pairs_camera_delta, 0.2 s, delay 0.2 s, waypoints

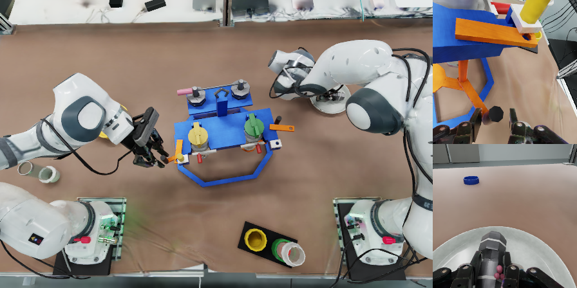R 527 -218 1026, 88 36 32, -26 92 -31, 30. L -180 54 759, 54 58 61, -18 79 -59, 36. Camera 934, -2 -33 -94

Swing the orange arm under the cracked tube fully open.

R: position x=+0 y=+0 z=+3 rotation rx=-0.5 ry=+0.9 rz=+0.1 grip=+29 | L: position x=+3 y=+11 z=-5 rotation rx=-1.2 ry=-0.1 rz=+0.9 grip=+1
